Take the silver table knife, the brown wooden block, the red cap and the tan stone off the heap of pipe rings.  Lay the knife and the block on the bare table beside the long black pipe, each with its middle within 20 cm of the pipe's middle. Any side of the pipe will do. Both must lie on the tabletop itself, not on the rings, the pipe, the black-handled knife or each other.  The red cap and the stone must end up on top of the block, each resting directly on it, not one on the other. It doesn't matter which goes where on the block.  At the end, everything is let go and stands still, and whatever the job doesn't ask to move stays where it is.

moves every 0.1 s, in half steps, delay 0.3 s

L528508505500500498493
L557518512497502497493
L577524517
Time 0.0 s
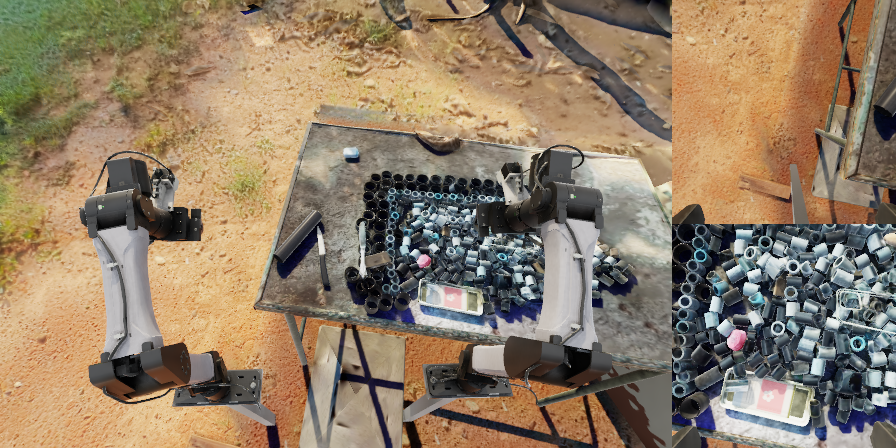C556 R592667361497589545600501503092 L414667359499589545600499504092

L577522519499496496493
L571520521501490498493
L568520522501488498500
L569522526501488496493
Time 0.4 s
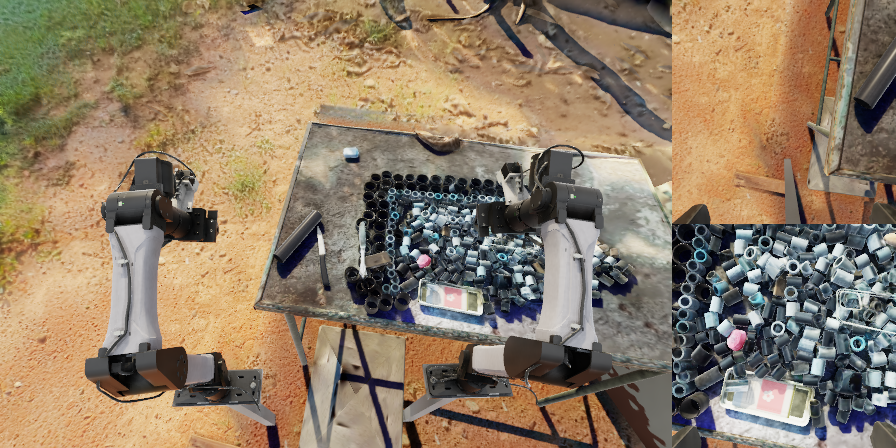C556 R592667361497589545600501503092 L424671360503591542600498498085

L567524528501488496493
L570526530499488496500
L572526529499488496492
L573526529499488496492
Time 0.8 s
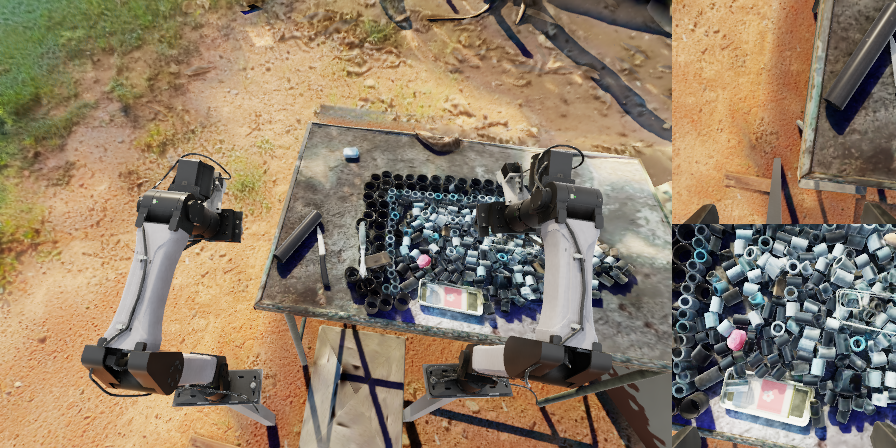C556 R592667361497589545600501503092 L438674362505591541600496497075

L572524529501490496500
L573522529501490496493
L574520530503490495493
L576518532503490495500
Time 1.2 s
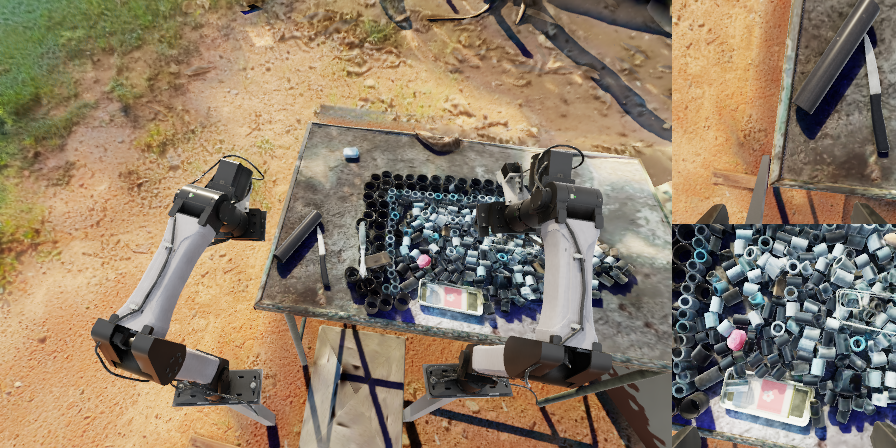C556 R592667361497589545600501503092 L451679365506592538600494497067

L577514534505492495493
L579508535505492495493
L580504537506492492500
L584504536506492492492
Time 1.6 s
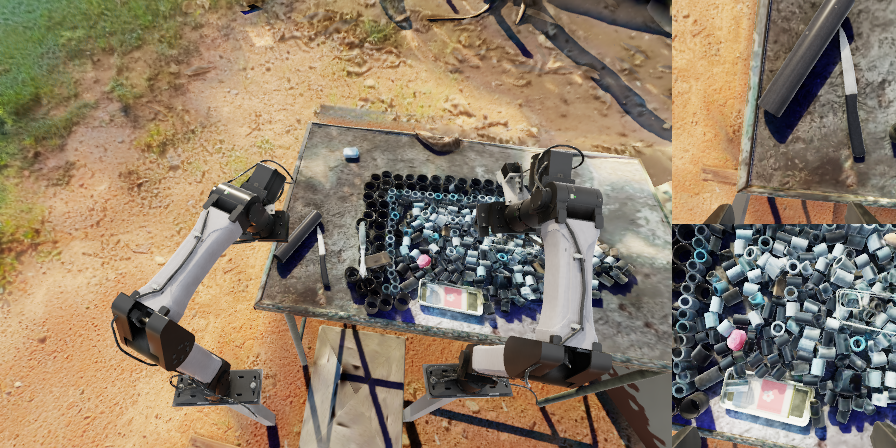C556 R592667361497589545600501503092 L464686367507594534600494497059

L583508534504492493492
L583508534504494493500
L583510534504494493493
L583510532504494493493
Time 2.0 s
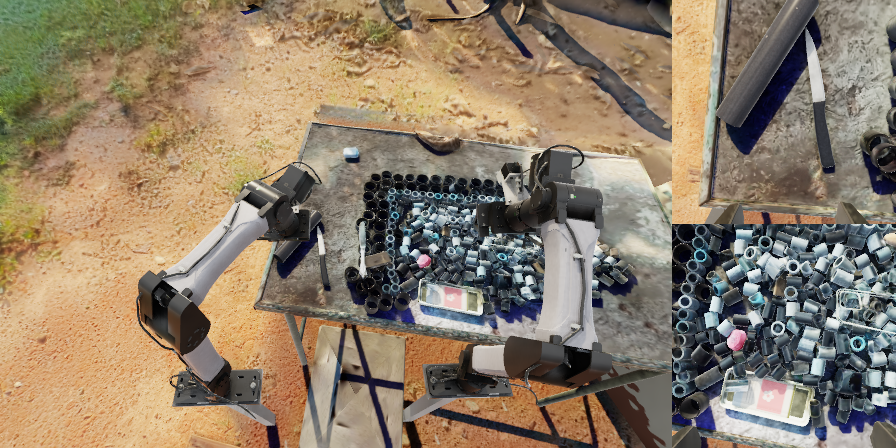C556 R592667361497589545600501503092 L477690370509594533600492497049

L582510530503494495500
L585512532503494495483
L584514530503494495483
L581516527501496496491
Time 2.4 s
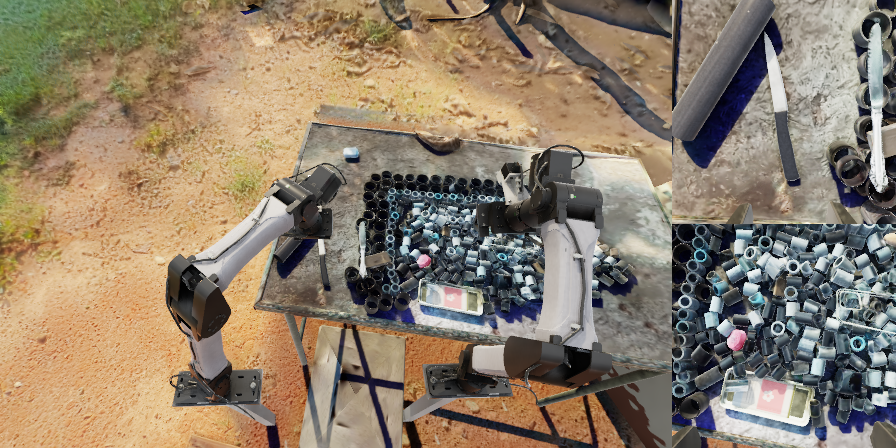C556 R592667361497589545600501503092 L491694373511594531599489496041

L579520525499496496500
L578522523
L575526518496496499500
L561536511494496501500
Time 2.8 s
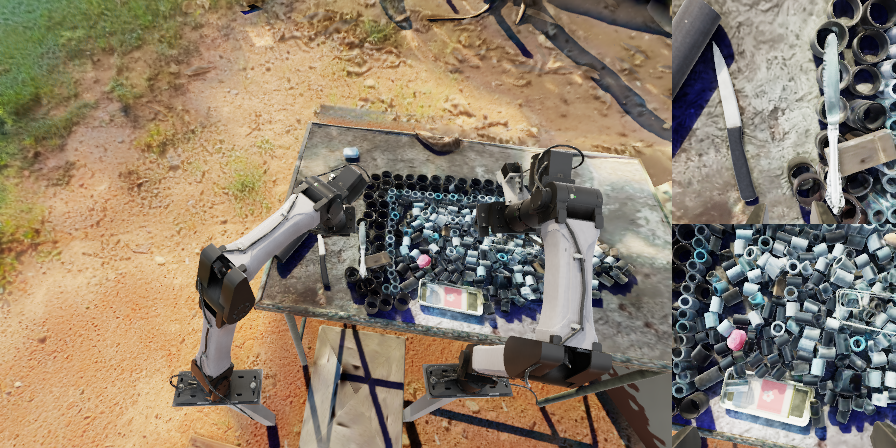C556 R592667361497589545600501503092 L505697377515594531599486496024

L543542506490496502500
L527544501489496505500
L514528498491496504500
L509526496491498504500
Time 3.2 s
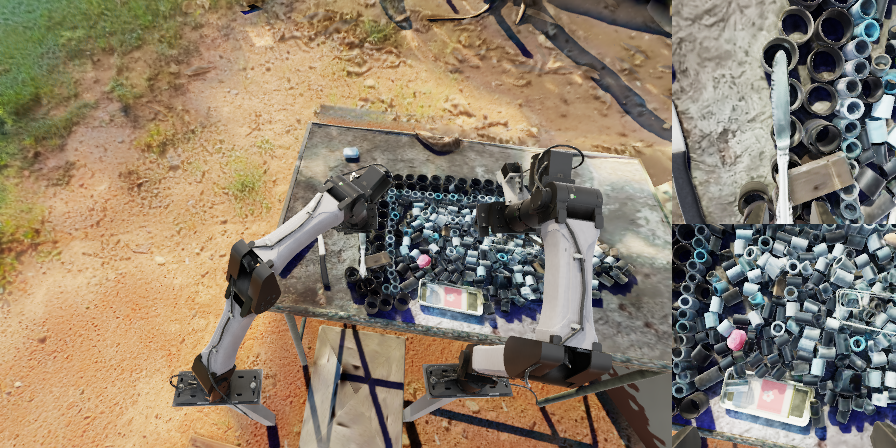C556 R592667361497589545600501503092 L519702382518593532598483495024

L504526491491498504500
L504530493491498504500
L504532493491500504500
L504532493491500504500
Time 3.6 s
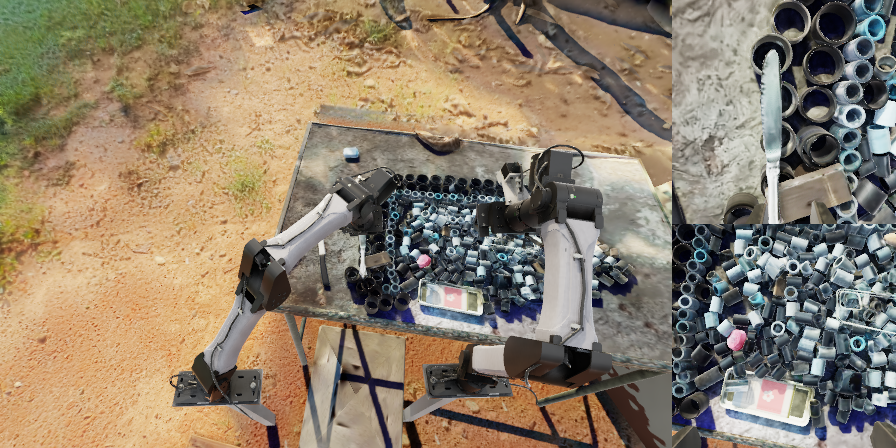C556 R592667361497589545600501503092 L522706383516594530599484497024

L504528493492500502500
L505526495492500502500
L505528497492500502500
L505526497492500502500
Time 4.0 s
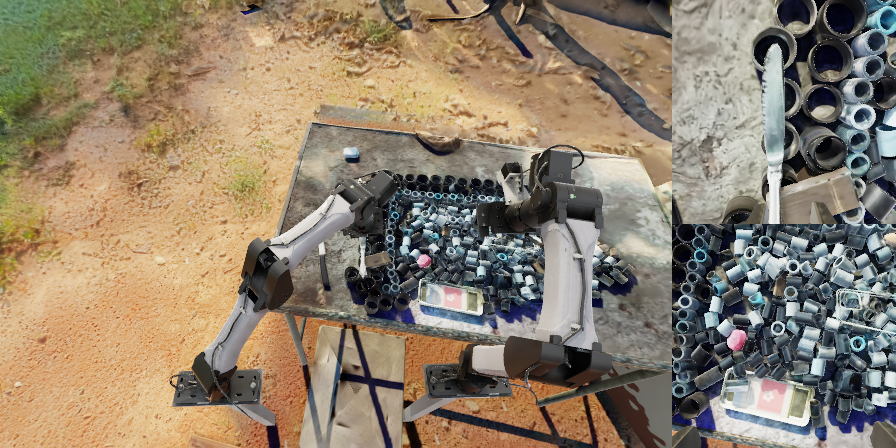C556 R592667361497589545600501503092 L522710383515595528599485497024

L505522497494500501500
L505514497
L503508497
L503508497
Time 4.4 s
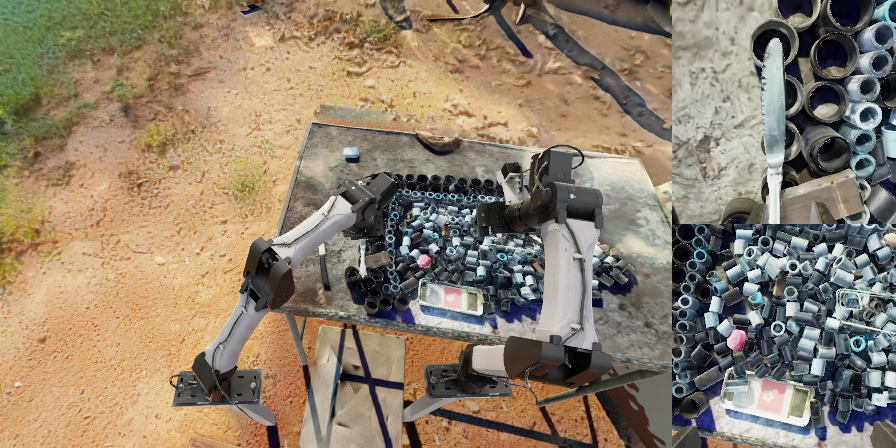C556 R592667361497589545600501503092 L522712383514596526599486497024

L503508497
L503506497
L504508499
L502506500
hold
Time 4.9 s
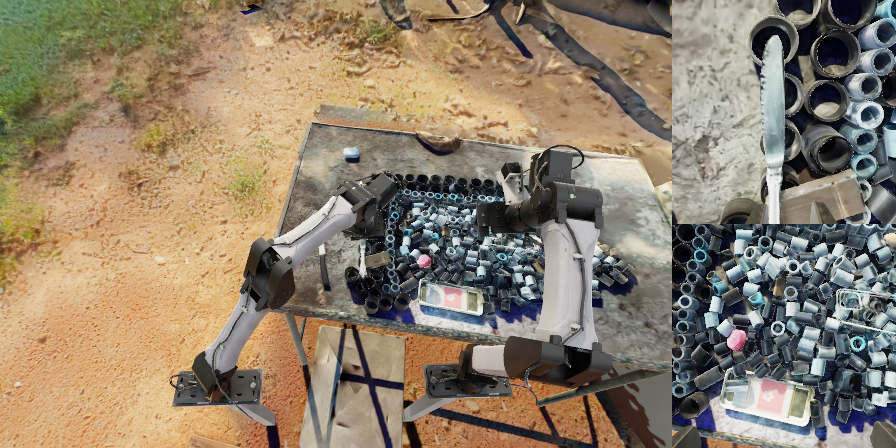C556 R592667361497589545600501503092 L522713383514596526599486497024

L502496500
L502492500
L500494500
hold
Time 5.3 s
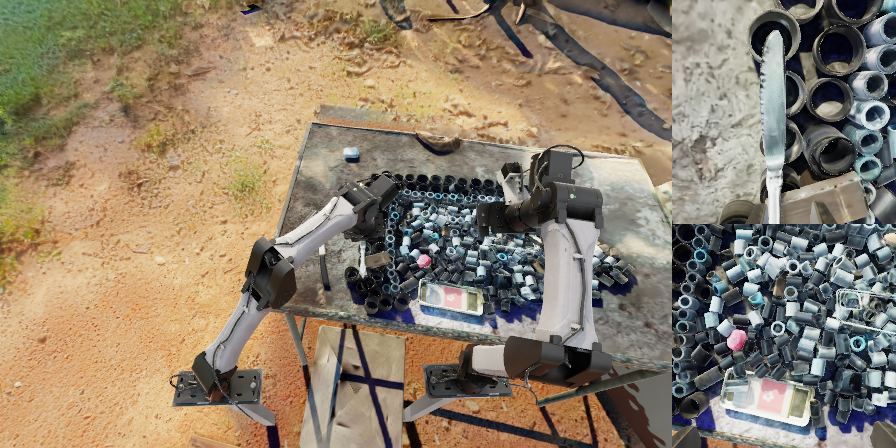C556 R592667361497589545600501503092 L523714382514596524599487498024

hold
hold
hold
hold
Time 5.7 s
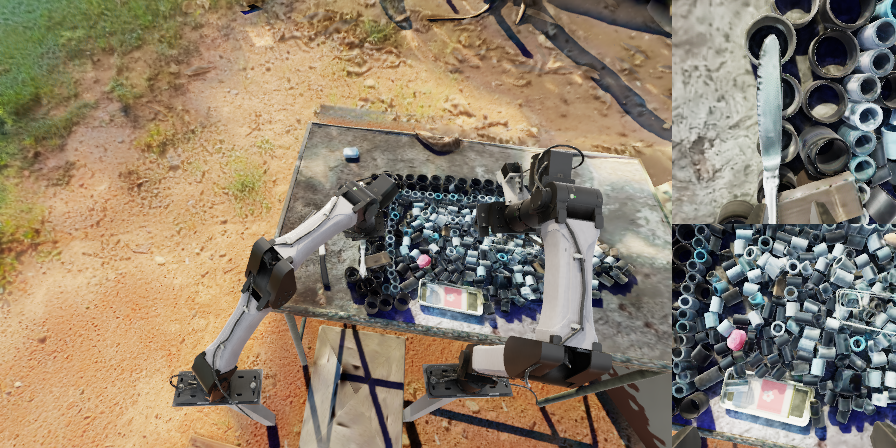C556 R592667361497589545600501503092 L523714383514596525599486498024

L497522497495500505500
L495544495492500510500
L497544495492500508500
L492552492490500511500
L492546492492500510500
L492546492492500510500
L492540492492500510500
L490540492492500508500
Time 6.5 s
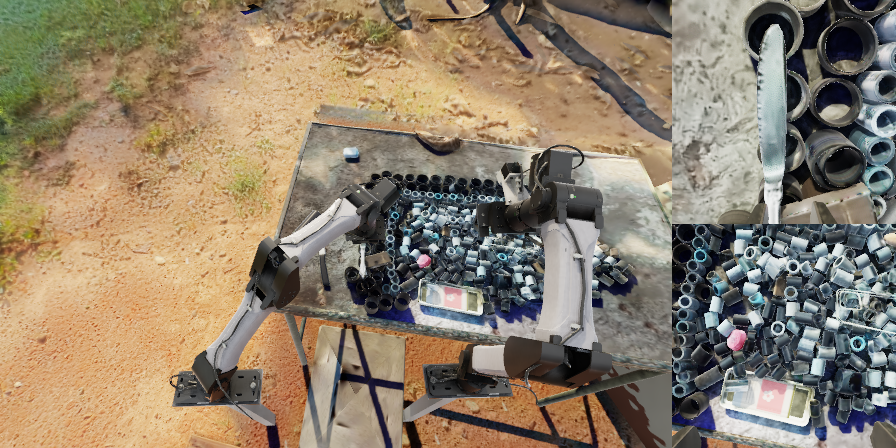C556 R592667361497589545600501503092 L523719383512597522599489498024

L490532494494500508500
L490526494496498507500
L491524496495498505500
L491522496495500505500
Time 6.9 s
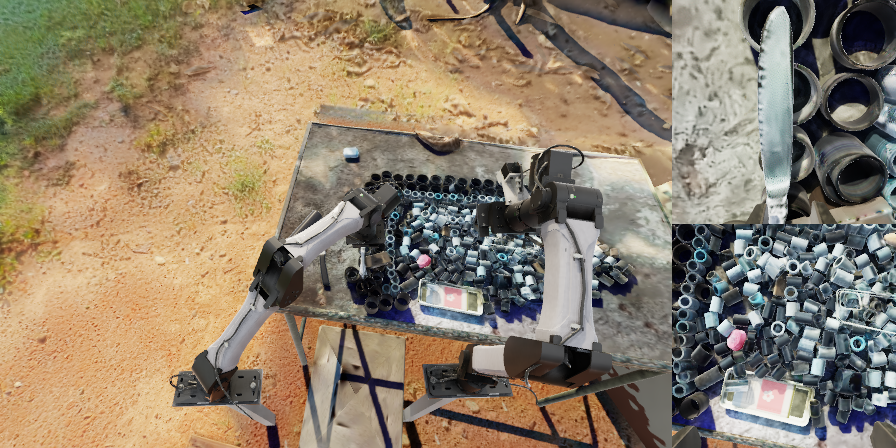C556 R592667361497589545600501503092 L523724382509598519600492498024

L491520496495500505500
L491518496497500505500
L491516496
L491516496497500505500
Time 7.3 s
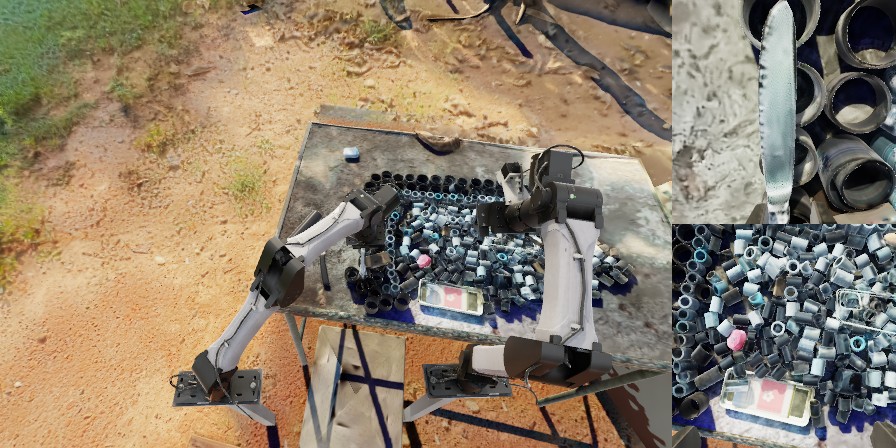C556 R592667361497589545600501503092 L523726382508598519600492498024

L491518496495500505500
L491522496495500505500
L491524496495500505500
L491520496495500505500
L491518496495500505500
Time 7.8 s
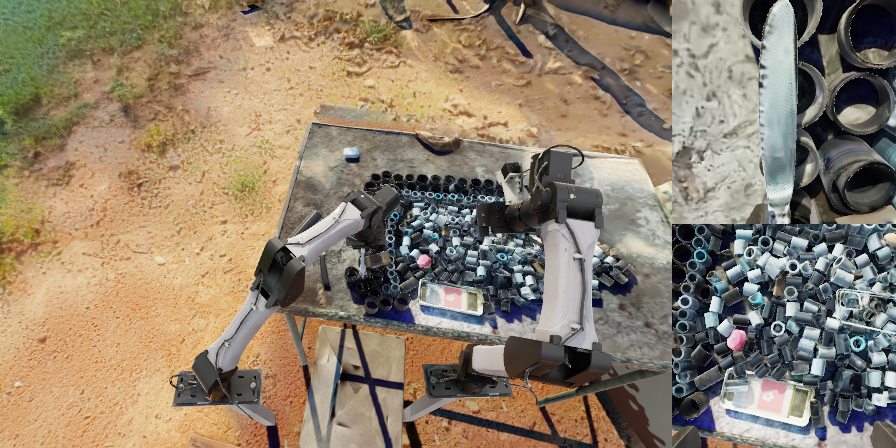C556 R592667361497589545600501503092 L523726382507598518600493498024

L491520496495500505500
L491518496497500505500
L491512496
L491510496
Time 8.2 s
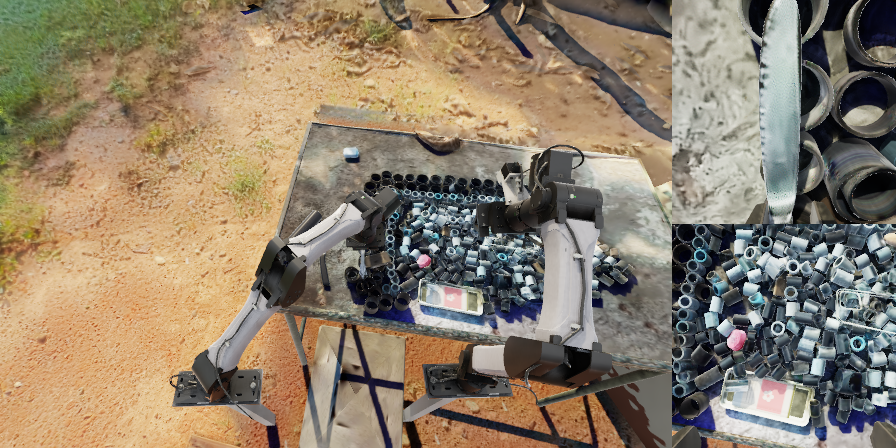C556 R592667361497589545600501503092 L523728381506598517600494498024

L491510496
L491510496
L491510496
L491508498
L496502499
